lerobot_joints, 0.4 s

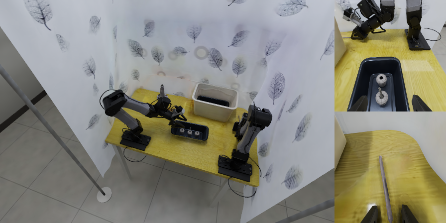R joints -5 101 13 58 0 -1, 343 -355 13, 85 -7 -52, -8 -100 1, 33. L joints -50 63 20 19 38 15, 125 31 145, 0 -94 -34, -100 0 0, 59. Camera -570 -74 998, 65 21 -73, 31 -95 0
{"right_j1.pos": -4.9, "right_j2.pos": 101.2, "right_j3.pos": 12.8, "right_j4.pos": 58.0, "right_j5.pos": 0.3, "right_j6.pos": -1.0, "right_grip.pos": 35, "left_j1.pos": -49.8, "left_j2.pos": 63.4, "left_j3.pos": 19.8, "left_j4.pos": 19.4, "left_j5.pos": 37.7, "left_j6.pos": 15.4, "left_grip.pos": 65}

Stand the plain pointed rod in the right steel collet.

{"right_j1.pos": -5.0, "right_j2.pos": 102.0, "right_j3.pos": 13.5, "right_j4.pos": 57.7, "right_j5.pos": -0.4, "right_j6.pos": -1.3, "right_grip.pos": 34, "left_j1.pos": -49.8, "left_j2.pos": 63.4, "left_j3.pos": 19.8, "left_j4.pos": 19.4, "left_j5.pos": 37.7, "left_j6.pos": 15.4, "left_grip.pos": 65}
